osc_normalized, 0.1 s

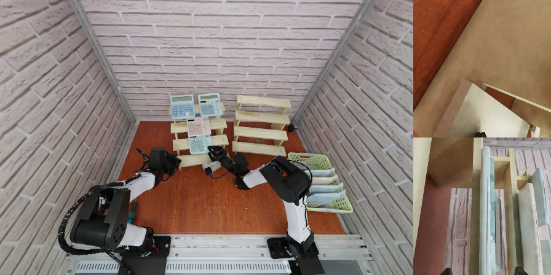R 410 40 120, 66 76 0, 0 1 100, 44. L 372 202 76, 66 -40 -63, 52 -35 77, 0. Camera -48 60 799, 63 0 -78, 0 -100 1

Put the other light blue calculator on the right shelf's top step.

[-0.068, -0.056, 0.005, -0.034, 0.050, -0.012, 0.00, -0.017, 0.005, 0.012, 0.003, 0.026, 0.008, 1.00]
